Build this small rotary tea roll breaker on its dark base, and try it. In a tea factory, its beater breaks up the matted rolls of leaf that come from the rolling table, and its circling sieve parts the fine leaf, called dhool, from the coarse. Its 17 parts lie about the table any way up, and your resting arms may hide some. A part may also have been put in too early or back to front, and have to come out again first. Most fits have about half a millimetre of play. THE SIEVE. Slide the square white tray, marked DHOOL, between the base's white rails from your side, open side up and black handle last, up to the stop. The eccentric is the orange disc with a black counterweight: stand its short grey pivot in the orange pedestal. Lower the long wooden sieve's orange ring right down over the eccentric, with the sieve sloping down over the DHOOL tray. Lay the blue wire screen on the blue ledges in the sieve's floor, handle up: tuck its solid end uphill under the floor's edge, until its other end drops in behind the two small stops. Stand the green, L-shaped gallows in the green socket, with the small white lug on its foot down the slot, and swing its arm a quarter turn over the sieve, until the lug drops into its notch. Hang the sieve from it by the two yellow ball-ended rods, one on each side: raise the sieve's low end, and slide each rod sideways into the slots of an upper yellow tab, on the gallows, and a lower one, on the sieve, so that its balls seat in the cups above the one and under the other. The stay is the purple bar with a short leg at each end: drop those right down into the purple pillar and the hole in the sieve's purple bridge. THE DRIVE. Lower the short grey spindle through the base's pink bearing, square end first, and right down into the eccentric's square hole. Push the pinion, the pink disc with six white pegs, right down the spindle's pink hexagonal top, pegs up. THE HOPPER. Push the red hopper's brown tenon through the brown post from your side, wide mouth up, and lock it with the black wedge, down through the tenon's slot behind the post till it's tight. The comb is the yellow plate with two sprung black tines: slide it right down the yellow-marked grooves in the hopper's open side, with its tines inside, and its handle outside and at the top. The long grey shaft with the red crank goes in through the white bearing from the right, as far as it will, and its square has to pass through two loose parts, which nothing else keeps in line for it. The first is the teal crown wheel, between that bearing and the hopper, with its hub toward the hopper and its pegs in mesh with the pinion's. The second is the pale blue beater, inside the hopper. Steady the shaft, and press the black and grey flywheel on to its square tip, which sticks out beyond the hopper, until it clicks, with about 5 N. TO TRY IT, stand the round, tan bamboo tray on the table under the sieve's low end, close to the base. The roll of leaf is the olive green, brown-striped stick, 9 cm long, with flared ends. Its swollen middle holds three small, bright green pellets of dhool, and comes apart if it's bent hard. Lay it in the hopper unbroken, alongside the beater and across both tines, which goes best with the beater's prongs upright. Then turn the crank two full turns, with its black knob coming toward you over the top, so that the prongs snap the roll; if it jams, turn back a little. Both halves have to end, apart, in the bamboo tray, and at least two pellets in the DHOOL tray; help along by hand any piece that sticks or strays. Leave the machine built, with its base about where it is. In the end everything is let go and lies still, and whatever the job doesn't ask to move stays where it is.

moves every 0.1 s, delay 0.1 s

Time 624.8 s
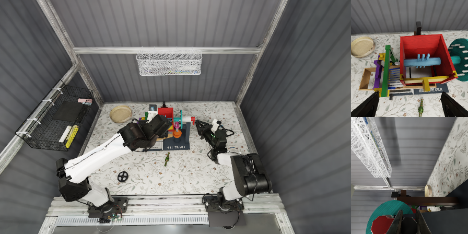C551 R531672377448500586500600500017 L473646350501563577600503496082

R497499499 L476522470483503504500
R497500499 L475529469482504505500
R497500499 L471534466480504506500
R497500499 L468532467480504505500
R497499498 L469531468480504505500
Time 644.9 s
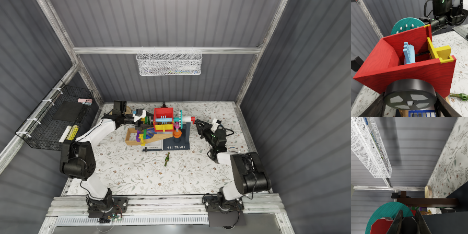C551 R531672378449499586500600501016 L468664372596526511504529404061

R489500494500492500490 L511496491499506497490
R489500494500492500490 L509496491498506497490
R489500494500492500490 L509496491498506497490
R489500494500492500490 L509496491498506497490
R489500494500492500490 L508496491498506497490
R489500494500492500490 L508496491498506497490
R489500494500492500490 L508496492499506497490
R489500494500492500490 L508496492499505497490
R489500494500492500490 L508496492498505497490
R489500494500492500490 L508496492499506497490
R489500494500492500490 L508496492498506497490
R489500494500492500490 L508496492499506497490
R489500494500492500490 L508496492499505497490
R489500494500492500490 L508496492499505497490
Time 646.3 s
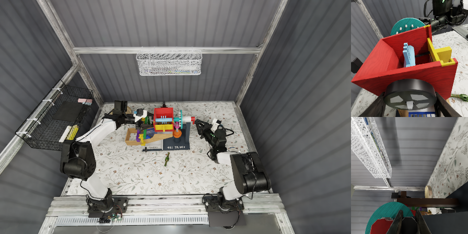C551 R531672378449499586500600501016 L469664372596526511504529404061

R490500494500493500490 L505497494499504497514
R491500494500494500490 L503498496500503498513
R492500495500494500490 L501498498500502499512
R493500495500495500490 L499499503
R495500495500496500490 L499500503
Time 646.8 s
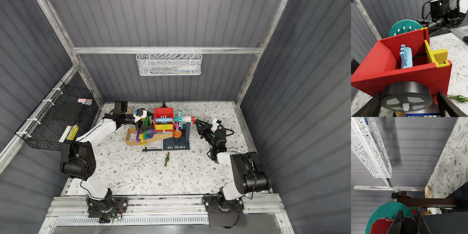C551 R531672378449499586500600501016 L469664371596525509502527404073

R497500496500497500490 L499500503
R497500496 L499500503
R497500496 L499499503
R497500496500497500490 L499499503
R497500496500497500490 L499500503
R497500496500497500490 L499500503
R497500496 L499500503
R497500496500497500490 L500500503
R497500496 L499500503
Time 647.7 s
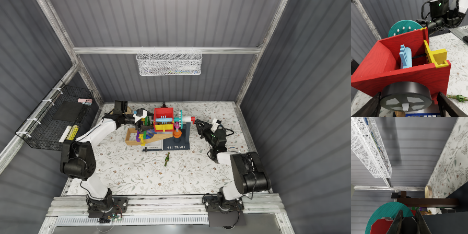C551 R531672378449499586500600501016 L469664371596525509502527404073

R497500496 L499500503
R497500496 L500499503
R497500496 L500499503
R497500496 L500499503
R497500496 L500500503
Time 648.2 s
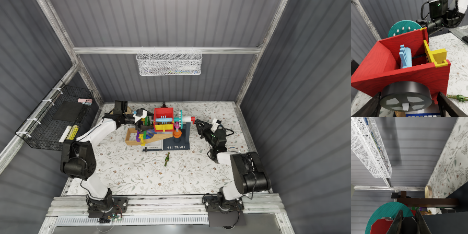C551 R531672378449499586500600501016 L469664371597525508501527404073

R497500496500497500521 L500500503
R497500496500497500521 L500500503
R498500497500498500517 L500500503
R505498501 L500500502
R505498501 L500500502
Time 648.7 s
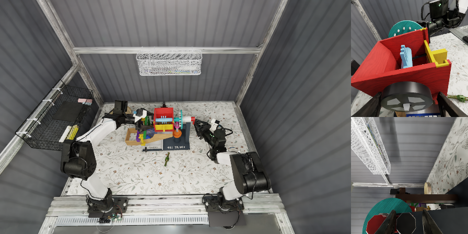C551 R529673377445500584501600500036 L469664371597525508501528404073

R505497501
R505497501
R505498501
R505498501
R505498501
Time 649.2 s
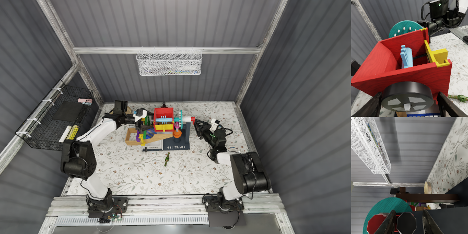C551 R529673377444500583501600501036 L469664371597524509501528404073

R505499501
R504499502
R504501502
R504501502499503501500
R504501502499503501500
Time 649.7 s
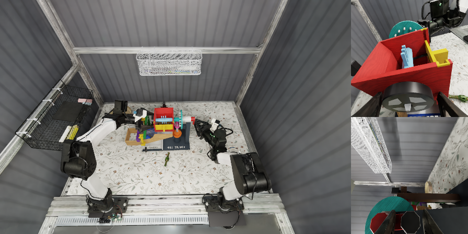C551 R529672376444499583500600502036 L469664371597524509501529404073

R504502503499503501500
R504504503498503500500
R504506503497503500500
R503507503497502500500
R503506503497502500500
R503506502497502500500
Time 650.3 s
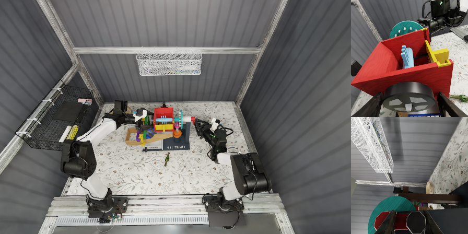C551 R529671376444497583500600504036 L469663372597524509502529404073

R502506502497501500500
R502505501
R501503501
R501502501
hold
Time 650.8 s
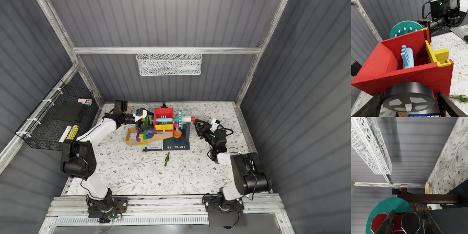C551 R529672377445499584500600501036 L469663372597524509502529404073

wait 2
R506501491 L494492499500499500500
R511501481 L487483498
R516500472 L481473498
R517495468502499499500 L475466496
R510494475503498497500 L472475493496496501500
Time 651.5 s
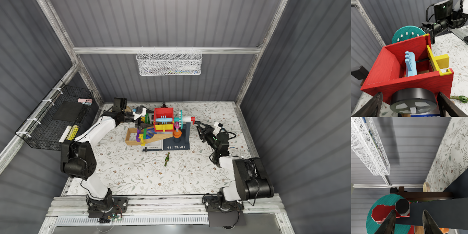C551 R534673370447500585500600500036 L468657372596525509501531405073

R504499481502497495500 L470486492491493503500
R497505487501496491500 L472503490485489505500
R496509489501496488500 L475511491482486507500
R495509490502496485500 L473517493481482509460
R494509490503496484500 L471523494478480509460
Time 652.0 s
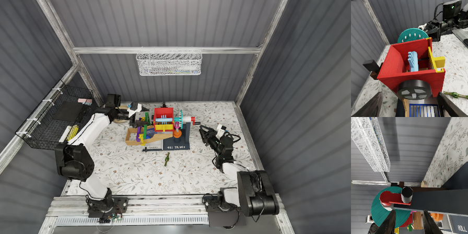C551 R536673366446503584506600501036 L462655371594531514508522403064

R493511489503495482500 L468528497477479510474
R493511488503495481500 L467530499476478509500
R491513487504494479500 L465532500477477509500
R490513486504493479500 L463533499477476509500
R489515486504492476500 L461531500478475508500
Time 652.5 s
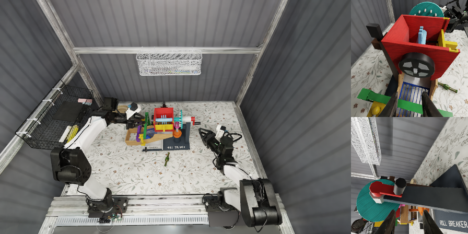C551 R534677362444512582528596504036 L454665372584547526530499405030

R488517485504492475500 L460531501479475508500
R487517484505491473500 L459532502479475508500
R487516485506490472500 L458532503480475507500
R488516486507490472500 L457533504481474507500
R488514487507489472500 L456536505481474507500
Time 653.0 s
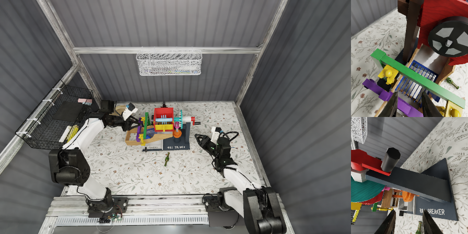C551 R530683357441526577551586510036 L444673374572560535552485416030

R487512488508488472500 L456536507481473507500
R487509488509488473500 L455537509482473506500
R487508489510487473500 L455539510482473506500
R487508488510486474500 L455540510483473506500
R487507489510486474500 L457537510485475505500
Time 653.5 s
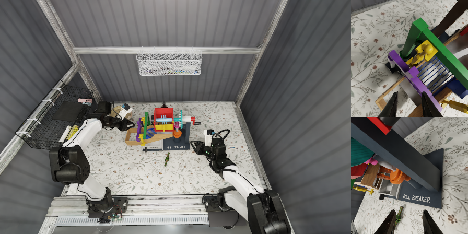C551 R524691351440541569572565524036 L432682378556572541575477438030

R486506489510485475500 L459532510487476505500
R486506490510484476500 L461529509489478504500
R486506490510484476500 L463526509490479504500
R486507490509483477500 L464522510492480504500
R485508490508483477500 L464520511493480504500
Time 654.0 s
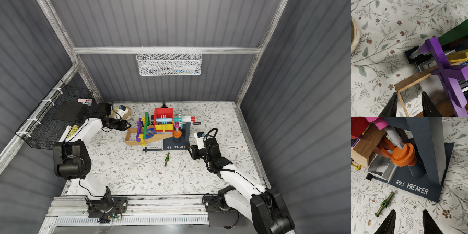C551 R518696345440554560580538546036 L422693383541581542589475463030

R486507492508483478500 L465517512494481504500
R488505493508485481500 L467515511495482504500
R490504495507487484500 L470513509495484504500
R494501497505491489500 L475511505496488503500
R494499499505492491500 L476510504497490502500
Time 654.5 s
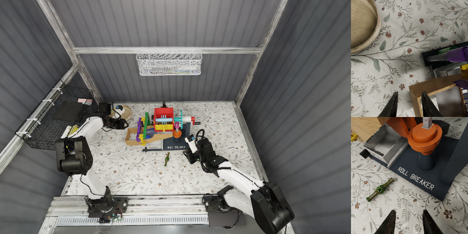C551 R514700341443563553577520560036 L416696386531584544595477478030

R494497499505492493500 L477510503497490502500
R491497499504491493500 L476510503497490502500
R491497498504491493500 L476510504497490502500
R490497498504491493500 L476510504497490502500
R492497498504492494500 L477509503497491502500
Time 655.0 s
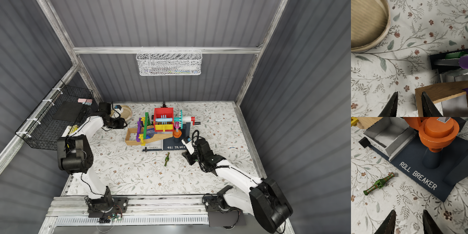C551 R512702340445567549573510568036 L413698389526586544596478486030

R494496500503495495500 L480508501497492502500
R496495501503497497500 L483507499498494502500
R496493502503497499500 L484507498498495501500
R496493502502498500500 L485507498498496501500
R496493502 L485507497498496501500
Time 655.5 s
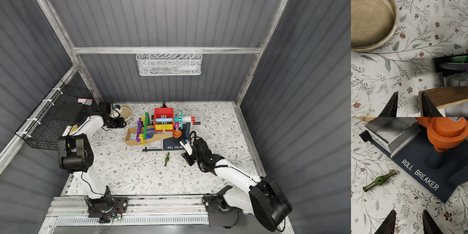C551 R512703339446569548571507570036 L411699389524586545597479490030

R497494502 L487506497498497501500
R498496501 L492505497
L497504498
L500504498
L501503498
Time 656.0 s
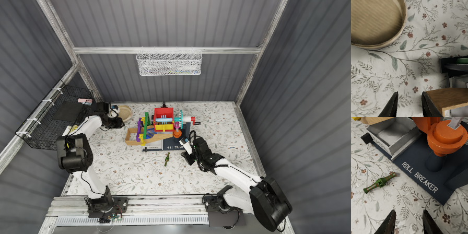C551 R511701340445568549570505571036 L408700389522587545598479493030

L501502498
L501501498
L501501498
L501501498
L501501498
L501501498
L500501498
L500501498
R494503497502494495500 L492505504498494501500
R489506493503488489500 L485509509497488502500
R486509491504483485500 L476513516496481504500
R488513491505482482500 L469512523496476505500
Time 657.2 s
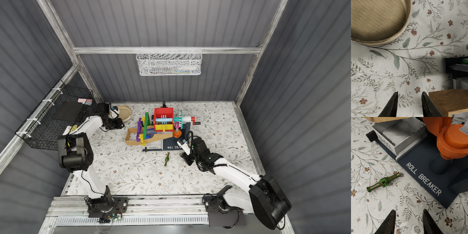C551 R508701339445570546565501576036 L406703389519589542598480499030

R491515491505481481500 L466506527498473506500
R492515491505481480500 L465503528499472507500
R493514491505480480500 L467502525500472507500
R493513492505479481500 L469502523500472507500
R494514492505479481500 L472502519500474506500
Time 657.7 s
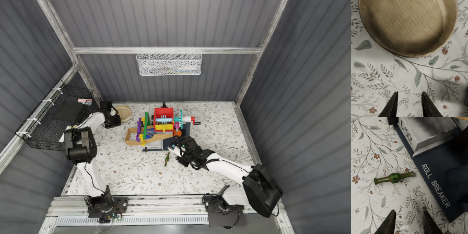C551 R501704335449579536539484591036 L395709399498591540594488531030

R495515491504479481500 L474500518500475506500
R495514491504478481500 L477499517501476506500
R495514491504477482500 L478498516501477507500
R496513492504477482500 L480497515501478507500
R497513492503477482500 L483497514501479507500
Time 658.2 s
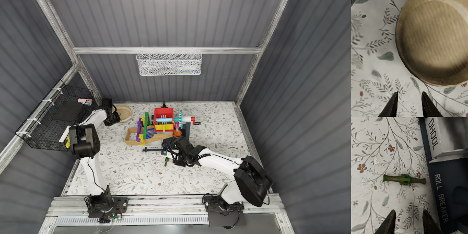C551 R496706333456586527509474596036 L387711405481591537583495555030

R497512492503476482500 L486496513502479507500
R498512492502476482500 L488496512502479507500
R499513491502476482500 L488495511502480507500
R500513491501476482500 L488495511502480507500
R501513491501475483500 L491495506501485506500
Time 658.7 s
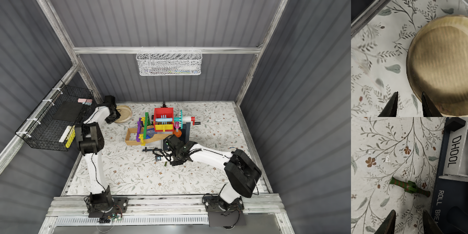C551 R491707333463591521479470593036 L383710410469589534571498571030

R502512492501475483500 L494496502501490505500
R503511492500474483500 L497497498500494504500
R503511492500474483500 L498496499500497503500
R504511492499474483500 L498496500500498502500
R506511492499474482500 L499497501
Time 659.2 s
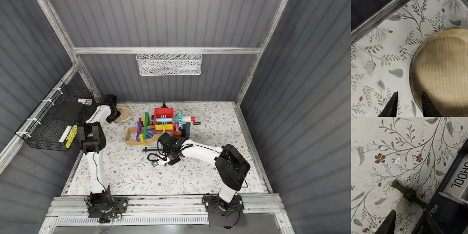C551 R486707332472595514445472579036 L381710411463587531563500577030

R507511492498473482500 L500496502
R508510492498473482500 L500497502
R509510492498473482500 L500499502
R510510492497473482500
R511509492497473482500
